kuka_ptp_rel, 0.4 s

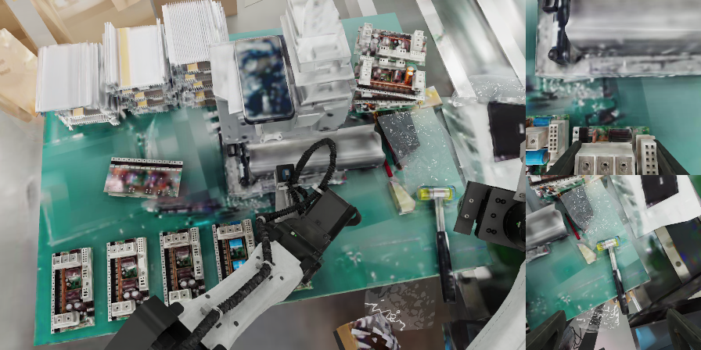R joints -55 74 77 -68 -14 -27, 198 -371 240, 44 -21 -87, -43 -90 1, 93. L joints -50 101 58 -25 -25 -43, 294 -94 55, 55 -1 -83, -4 -100 -1, 61. Camera 62 -15 802, 40 -7 -91, -16 -99 0

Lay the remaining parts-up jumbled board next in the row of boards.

R: GRIP(93.9)
L: PTP_REL {A1 -0.03, A2 1.13, A3 -1.47, A4 2.42, A5 -0.21, A6 -0.15}
L: GRIP(47.2)
